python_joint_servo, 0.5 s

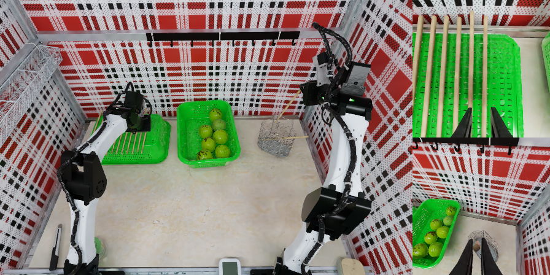R joints -19 104 121 -46 -31 -12, 490 -389 414, 88 23 -41, 23 -97 -6, 8. L joints -11 131 121 -46 -7 -10, 573 210 141, 56 1 -83, 2 -100 -1, 20. Camera -125 -70 903, 64 0 -77, -1 -100 -1
right.servo_j([-0.337, 1.809, 2.119, -0.806, -0.537, -0.213])
right.gripper.move(0.008)
left.servo_j([-0.199, 2.284, 2.110, -0.798, -0.123, -0.178])
left.gripper.move(0.020)

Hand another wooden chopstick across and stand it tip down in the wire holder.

right.servo_j([-0.326, 1.824, 1.922, -0.637, -0.540, -0.188])
right.gripper.move(0.000)
left.servo_j([-0.200, 2.347, 2.141, -0.769, -0.118, -0.170])
